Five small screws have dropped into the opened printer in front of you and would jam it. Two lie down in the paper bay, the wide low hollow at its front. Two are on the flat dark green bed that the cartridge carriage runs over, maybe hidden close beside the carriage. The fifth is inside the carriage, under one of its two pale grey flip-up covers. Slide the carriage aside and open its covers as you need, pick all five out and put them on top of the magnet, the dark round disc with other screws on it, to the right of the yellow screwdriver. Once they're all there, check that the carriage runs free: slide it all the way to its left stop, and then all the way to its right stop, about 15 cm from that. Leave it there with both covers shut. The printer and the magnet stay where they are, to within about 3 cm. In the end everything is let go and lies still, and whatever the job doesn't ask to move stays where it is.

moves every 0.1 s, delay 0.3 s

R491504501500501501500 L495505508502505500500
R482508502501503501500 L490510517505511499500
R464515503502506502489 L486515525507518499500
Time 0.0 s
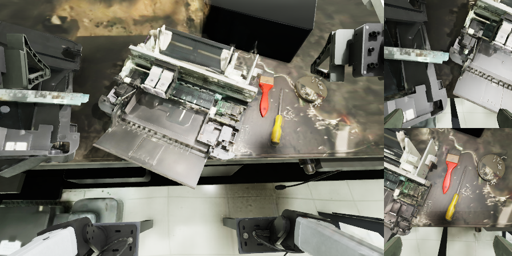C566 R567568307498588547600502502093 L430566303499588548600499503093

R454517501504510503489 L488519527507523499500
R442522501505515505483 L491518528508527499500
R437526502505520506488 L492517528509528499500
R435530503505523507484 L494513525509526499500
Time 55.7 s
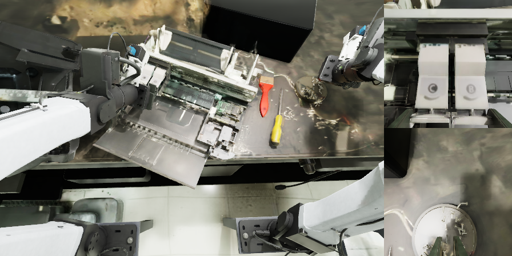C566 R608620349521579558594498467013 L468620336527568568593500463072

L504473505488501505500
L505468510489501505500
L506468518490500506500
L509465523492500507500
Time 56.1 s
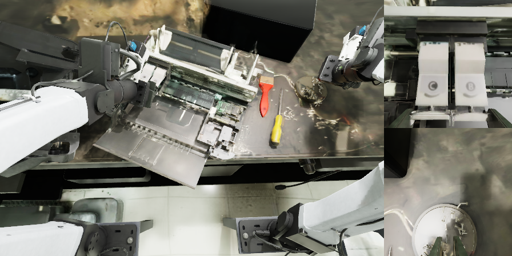C566 R608620349521579558594498467013 L468617335525577559593498463072

L511465530494501506500
L513464536495501506500
L516466541497501505500
L518468546500501504500
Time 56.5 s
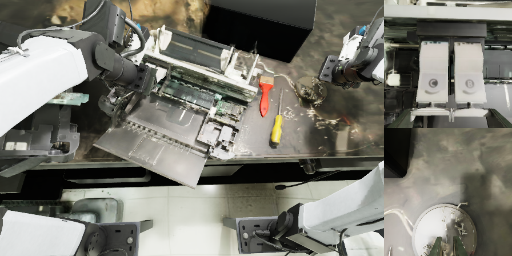C566 R608620349521579558594498467013 L468612336518591539593497464072

L515478539501501503500
L511489528499500503500
L507495519
L505497515504499501500
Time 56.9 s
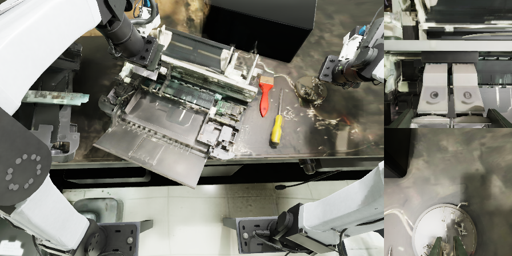C566 R608620349521579558594498467013 L473603345514595529593498463072

L503498511504499501500
L503499509503499501500
L503499509503499501500
L503499510503499501500
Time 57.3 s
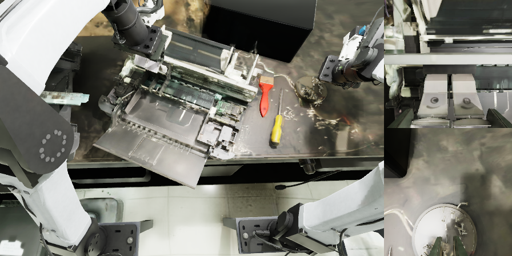C566 R608620349521579558594498467013 L473602348513596527593498462072

L503499509503499501500
L502500505
hold
hold
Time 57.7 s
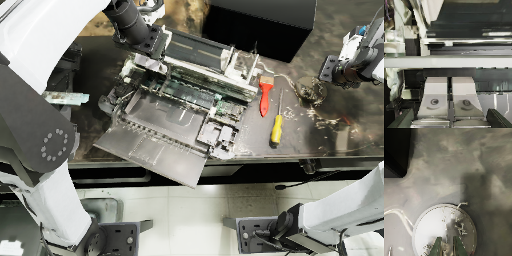C566 R608620349521579558594498467013 L474602349513595529593499462072

hold
hold
hold
hold
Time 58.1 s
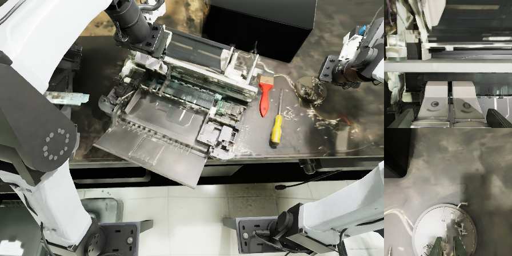C566 R608620349521579558594498467013 L474601350513595530593499463072

hold
L508501496
L517501492
L527501488
L535501483
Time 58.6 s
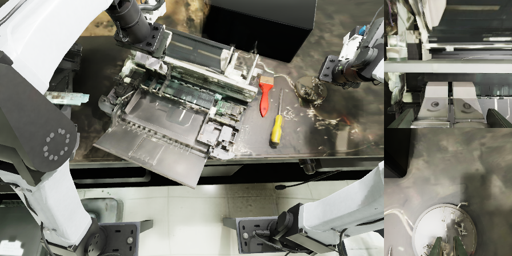C566 R608620349521579558594498467013 L474602350512595530593500463072

L543501478498502496500
L547501475498503495500
L549500474498504494500
L549500473497504494500
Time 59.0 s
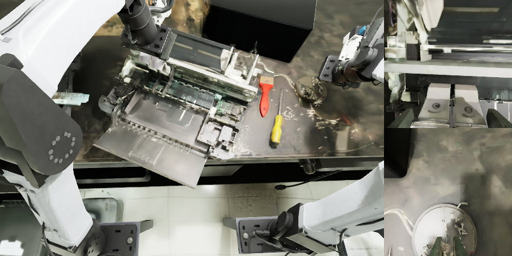C566 R608620349521579558594498467013 L479602349505595532594506466072

L547500474497504494500
L545500475497504494500
L539500477497503494500
L535500479497503494500
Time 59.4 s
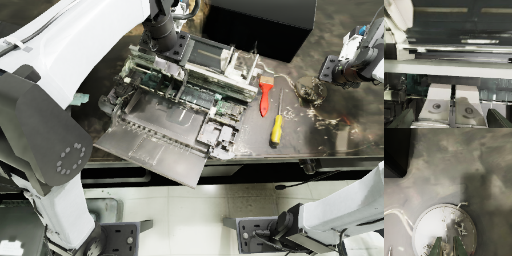C566 R608620349521579558594498467013 L490602345505594533594507466072

L528500482497503494500
L524500484497503494500
L520500486496503494500
L517500487496503494500
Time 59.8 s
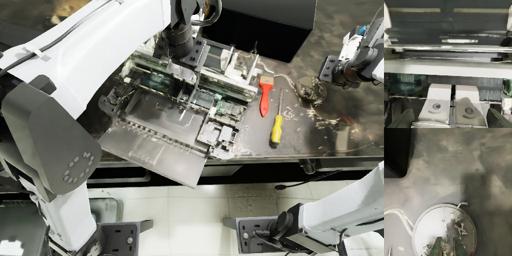C566 R608620349521579558594498467013 L498602341505594534594507466072

L516500488496504494500
L516500488496504494500
L516500488496504494500
L516500488496504494500
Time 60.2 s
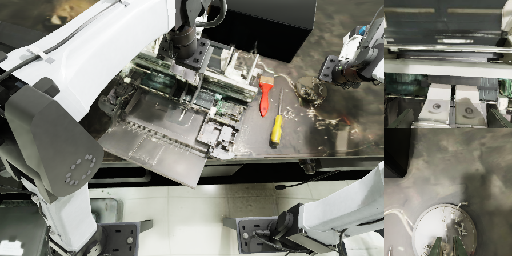C566 R608620349521579558594498467013 L498602341505594534594507466072

L515500488496504494500
L514500489496503495500
L512500490496503495500
L510500492497503495500
L508500493497502495500
L504500495498501497500
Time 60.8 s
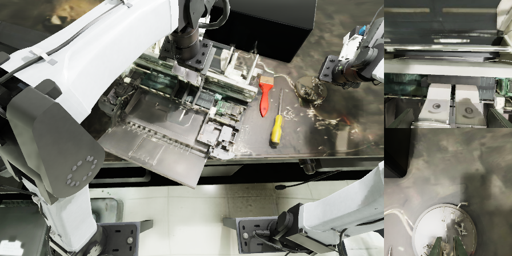C566 R608620349521579558594498467013 L500602340506594534593506465073

L500499498
L496499500
L496499500
L496499500
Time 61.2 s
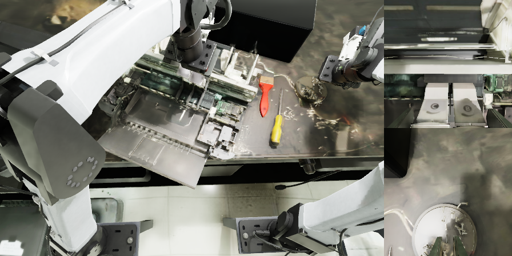C566 R608620349521579558594498467013 L503602338512594530593500463072

L496499500
L496499500
L496499500
L496499501
L497499501
L497499501
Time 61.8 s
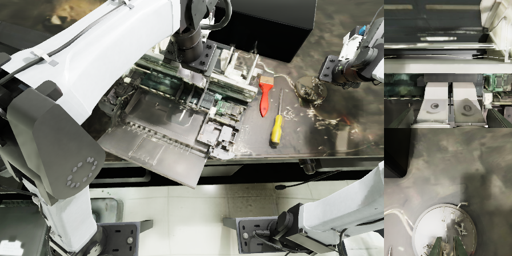C566 R608620349521579558594498467013 L503602338512595530593500463072

L497499502
L497499502
L497498502
L497498502501500501514
L498498502501500501514
L496497503501499501515
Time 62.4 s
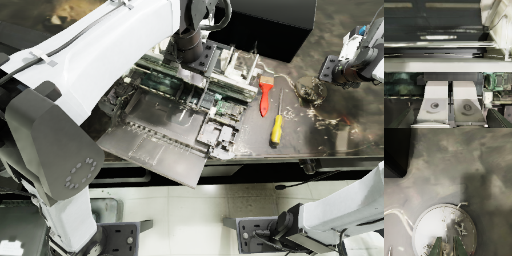C566 R608620349521579558594498467013 L503602338512595530593500463072

L493497505502498502508
L492484504505498500500
L492471503507498498500
R492499495501500501500 L477459501509498496496
